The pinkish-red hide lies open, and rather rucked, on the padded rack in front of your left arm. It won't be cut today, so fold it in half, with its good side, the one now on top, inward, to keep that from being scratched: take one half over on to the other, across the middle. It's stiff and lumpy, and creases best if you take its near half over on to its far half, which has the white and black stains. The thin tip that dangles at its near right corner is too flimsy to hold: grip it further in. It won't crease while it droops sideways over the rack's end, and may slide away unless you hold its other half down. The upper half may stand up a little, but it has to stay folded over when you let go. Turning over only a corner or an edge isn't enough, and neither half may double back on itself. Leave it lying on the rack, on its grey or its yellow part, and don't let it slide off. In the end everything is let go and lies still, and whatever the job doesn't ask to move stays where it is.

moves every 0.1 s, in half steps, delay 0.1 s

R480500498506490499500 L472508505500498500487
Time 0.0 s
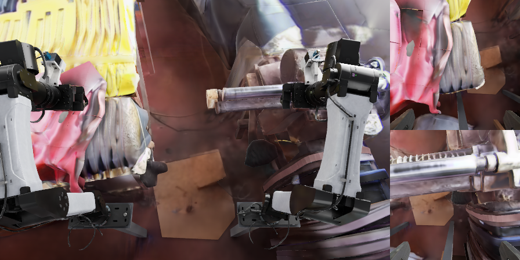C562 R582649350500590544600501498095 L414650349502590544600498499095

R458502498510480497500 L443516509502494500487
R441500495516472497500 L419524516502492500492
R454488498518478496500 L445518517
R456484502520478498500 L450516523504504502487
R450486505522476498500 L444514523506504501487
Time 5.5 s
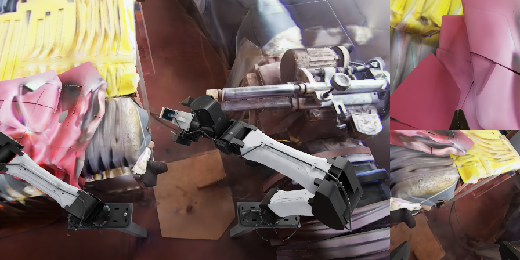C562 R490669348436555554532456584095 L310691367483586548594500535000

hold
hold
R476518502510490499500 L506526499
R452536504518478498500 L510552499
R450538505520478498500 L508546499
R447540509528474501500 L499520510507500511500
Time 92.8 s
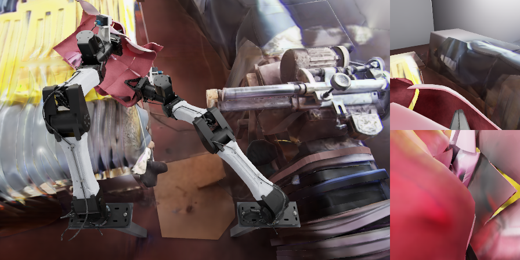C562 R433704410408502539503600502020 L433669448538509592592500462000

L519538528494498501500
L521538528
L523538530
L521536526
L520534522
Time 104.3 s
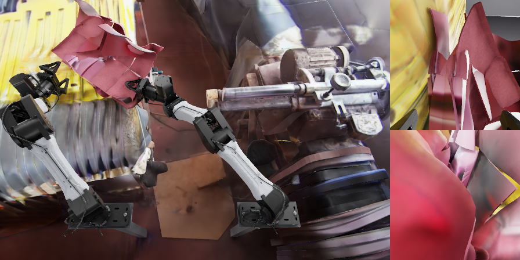C562 R434706410407502536505600506020 L364703426529519594504402519087

R500488504494502505490 L551506465494524505500
R500490504494502505490 L540502474496518504500
R500488504494502505490 L536496479496516504500
R500488504494502505490 L534492481498516504500
R500490504494502505490 L535492483498516504500
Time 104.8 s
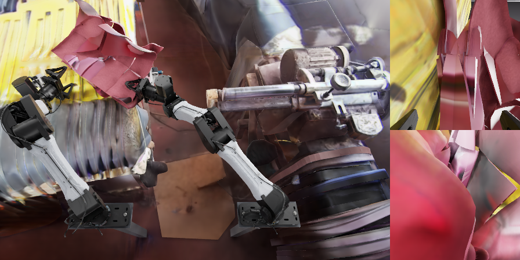C562 R434706410407502536505600506020 L370706422538522590507402521087

R500488504494502505490 L535492483498514504500
R500488504494502505490 L533494483496514502500
R500490504494502505490 L531494483496512502500
R500488504494502505490 L531492483498512502500
R500488504494502505490 L531488485498512502500
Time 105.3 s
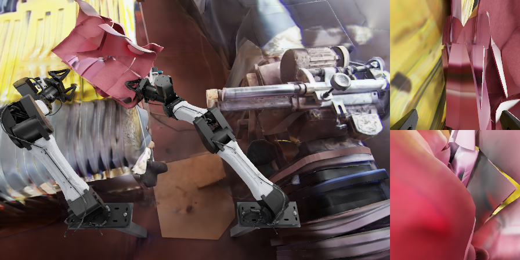C562 R434706410407502536505600506020 L372708420542524588510403522087

R500488504494502505490 L527486487500510502500
R500490504494502505490 L523484492500508502500
R500488504494502505490 L521482492500508502500
R500488504494502505490 L522482494500508500500
R500490504494502505490 L522482494500506500500
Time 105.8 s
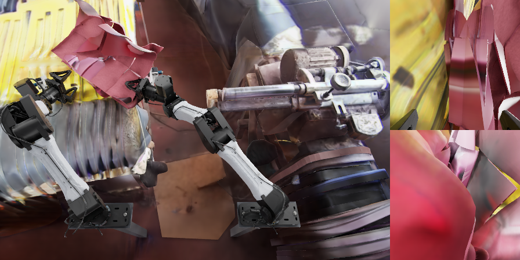C562 R434706410407502536505600506020 L373709419543525587510403522087

R500488504494502505490 L518482496
R500488504494502505490 L514490497
R501488506494502505490 L508500499
R500490504494502505490 L504506498
R500488504494502505490 L500508498
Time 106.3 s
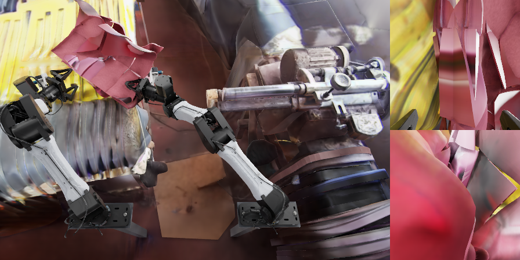C562 R434706410407502536505600506020 L376706418545524586511403521087

R500490504494502505490 L498506500
R500488504494502505490
R500488504494502505490
R500490504494502505490 L507512513
R500490504494502505490 L516520525
R500488504494502505490 L526522540
R500488504494502505490 L529522552
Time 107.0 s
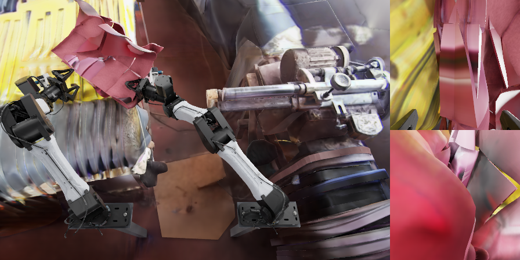C562 R434706410407502536505600506020 L378706419547524585512403522087

R500490504494502505490 L514524545
R500490504494502505490 L508528539498494498500
R500488504494502505490 L501528534498492498500
R500488504494502505490 L499528534498492498500
R500488504494502505490 L503526532498494498500
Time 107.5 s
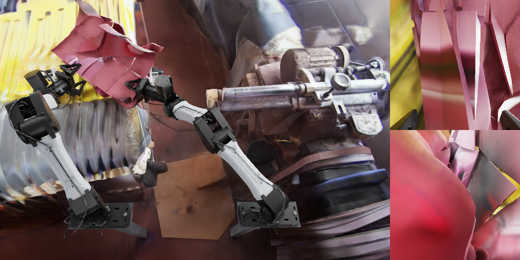C562 R434706410407502536505600506020 L384706426548524585512403521087

R501490506494504505490 L500526526
R500490504494502505490 L498526522498494500500
R500490504494502505490 L496528522498494498500
R500488504494504505490 L496528524498494498500
R500488504494502505490 L500530526496494498500
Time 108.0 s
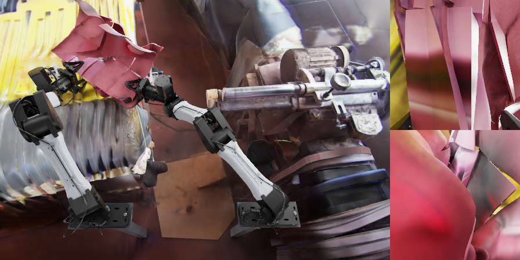C562 R434706410407502536505600506020 L386706429547524585513403520087

R500490504494502505490 L500528522496494498500
R500488504494502505490 L496528516496494498460
R500488504494502505490 L493530511496494498460
R501490506494504503490 L493520511500498498460
R501496506492504503490 L499524508500500502460
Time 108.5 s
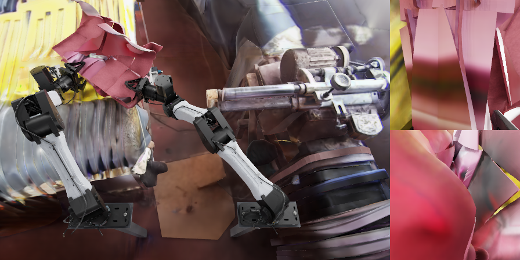C562 R433705410407502536505600507020 L386706431546525585511403522070

R501496506492504503490 L499524508500500502460
R503496506492504503490 L499522508500500502460
R503498506490504503490 L499522506500498502460
R503498506490504503490 L500520504
R505498508490504503490 L500518504
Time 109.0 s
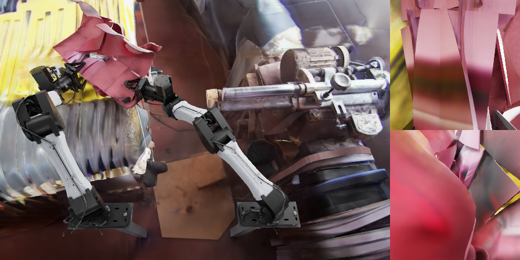C562 R433705409407502536505600508020 L385707432547523585510403521068

R505498508490504503490 L500516504
R505498508488504503490 L502516502
R507498507488504503490 L502516502
R507498507488504503490 L500516502
R507498507488504503490 L502516502
R507498507488504503490 L502516502
R507498507488504503490 L500516502
R507498507488504503490 L500516502
R507498507488504503490 L500514502
R507498509488504503490 L500516502
R507498509488504503490 L502516502
R505498506488502503490 L495512492498494502490
R502498502488500505490 L491510485498490502490
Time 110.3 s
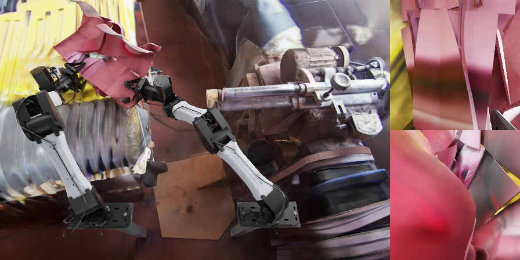C562 R433705409407502536505599509020 L385707432547523585510403520068

R498498496488494503490 L481504466496482502490
R493498491488490503490 L471498446494476503490
R487498485486486505490 L461494423492472501490
R476500476484484505490 L455492406492472497490
R465504467484484505490 L446494393491470495490
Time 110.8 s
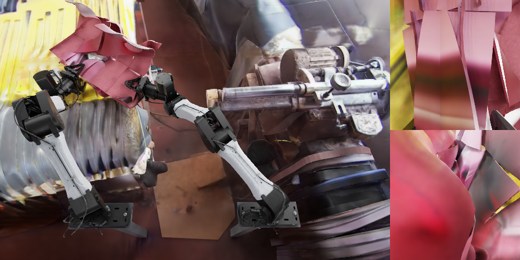C562 R434704409405502530506599511020 L384706428535522591512403519067

R460506464482486504490 L443498387491470493490
R461512466480488502490 L448500390491472491490
R461514471480492502490 L454502400491474491490
R464516479480498500490 L460504415491478491490
R471518487480502500490 L467502427491482491490
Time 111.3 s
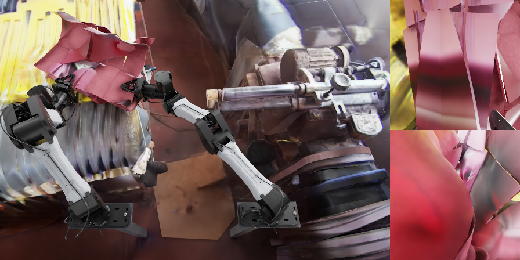C562 R430702403401500514502599514020 L378706413517522596509403521066

R478522496478508498490 L476500438491484491490
R480522500478510498490 L480498442491486491490
R480522504478512498490 L481498446493488489490
R481520508480514498490 L483498451493490489490
R481520508480516498490 L484498453493490489490
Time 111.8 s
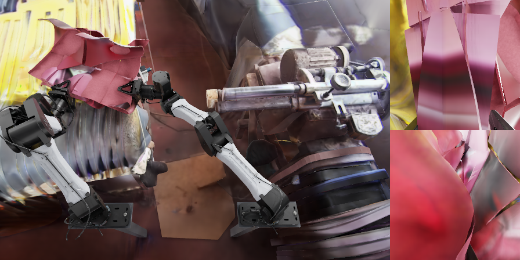C562 R428702400400500506501599514020 L375706406509522597508403521065

R481520510480516498490 L484496453491490489490
R481518510480516498490 L486496453491490487490
R481518512480518500490 L486496453493490487490
R481518514480520500490 L486496459493492487490
R483518516480520500490 L489496465493494487490
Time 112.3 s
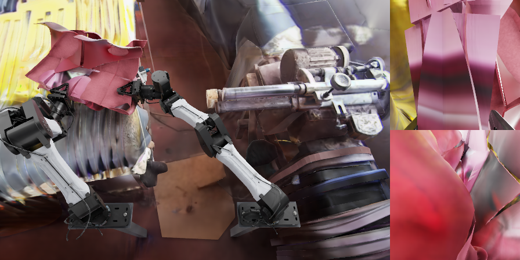C562 R427703398400501503501599513020 L374706403506522597508403521065

R484518518480522498490 L489496469493496487490
R486516519480522498490 L491494471493496487490
R486516519480522498490 L491494471493496487490
R486516519480522498490 L491494471493496487490
R486516519480522498490 L492496475493496487490
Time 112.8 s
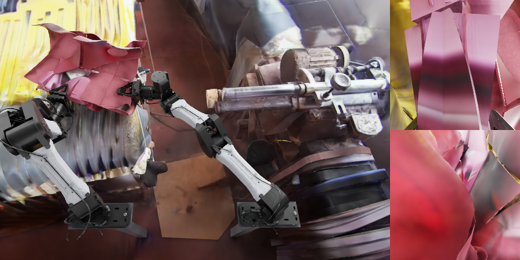C562 R426703398400500502501599513020 L374706401504522597507403522065

R488516525482524498490 L495498484495498488490
R491518529484526498490 L497500492495500490490
R493516531486526499490 L500500498497500490490
R495516533488526499490 L502500500499500492490
R495516533488526499490 L502500500499500492490
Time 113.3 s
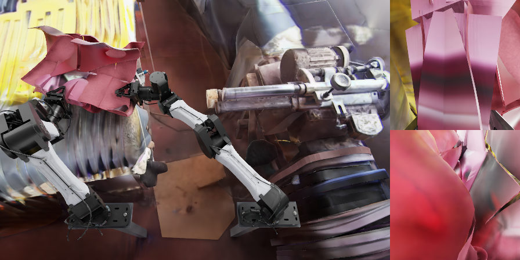C562 R425703396400501500501600510020 L372706399503525597505403524064

R495516533490526499490 L502500502499500494490
R495516533490526499490
R495516533490526499490
R495516533490526499490
R495518533490526499490
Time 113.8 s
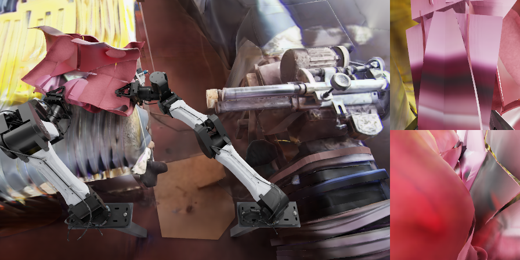C562 R425703396400501501501600509020 L372706399504525597503403524064

R495518533490526499490
R495518533490526499490
R495518533490526499490
R495518533490526499490
R495518533490526499533
R495518533490526499533
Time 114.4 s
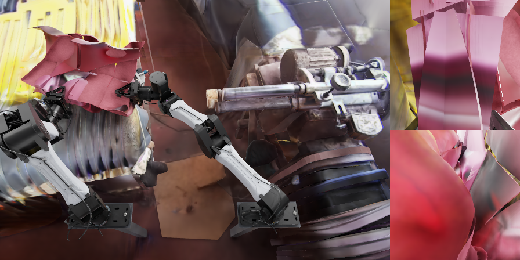C562 R425703396400501500501600507025 L372705399504524597503403524064

R495516535492526499526
R500498542504528504500 L496508500498496500460
R504486546511528509500 L494510501496494500460
R504486546513528509500 L492510501496494502460
R504486546513528509500 L492510501496494502460
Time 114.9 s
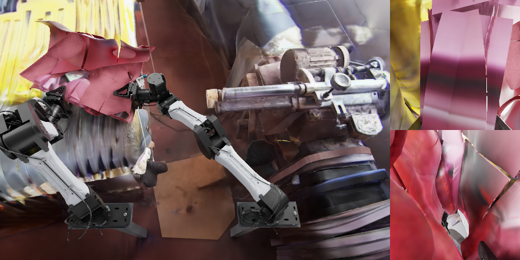C562 R424707394400506500506600499050 L373704399507523597502403523060

R531486531511530509500 L477508494498494502490
R558486519511532509500 L463504489498494502490
R556478521513530509500 L467504491
R562474518517532512500 L444504485498494502490
R572470517519534514500 L422506477498492502490
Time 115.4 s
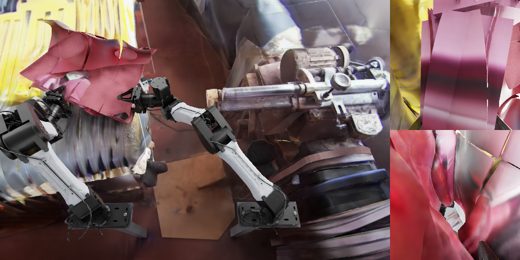C562 R429708390400508503508600497050 L373704399509523597503403523060

R572462519517536512500 L415506476498490502490
R576458517515538513500 L395510470496486502490
R578450517515542513500 L374512464498482504490
R580440515517546512500 L364512458498478502490
R574406519524548518500 L357512457498474504490
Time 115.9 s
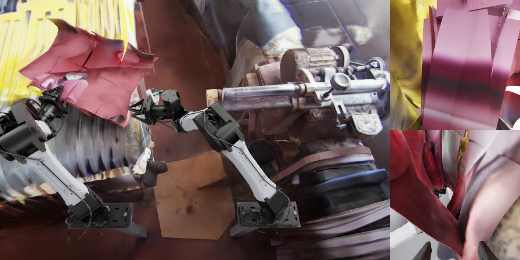C562 R443721374402519504518598487051 L368705397517525595500403525060

R548348566541550530500 L381498469503476512490
R523274618561552547500 L410500480503478514490
R502240650571550556500 L431502488503480516490
R504250648569548554500 L437500490503480516490
R507270642565548550500 L437500490504480518490
